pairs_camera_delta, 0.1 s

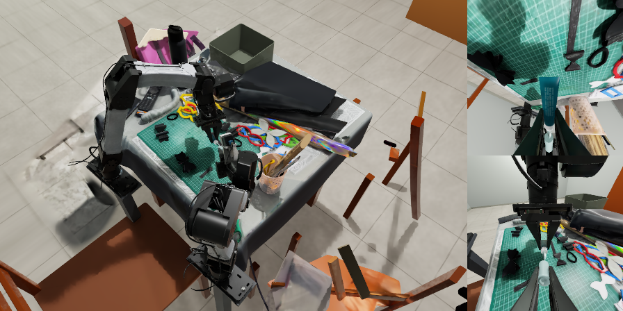R -37 -16 1153, -39 -57 72, 92 -31 26, 15. L -70 -59 1220, 15 83 54, 92 -32 24, 17. Camera 1060, 0 -59 -81

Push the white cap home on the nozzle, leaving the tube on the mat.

R: position x=+0 y=-3 z=+0 rotation rx=+0.7 ry=+0.2 rz=-0.1 grip=-15 | L: position x=+0 y=+0 z=+0 grip=-3
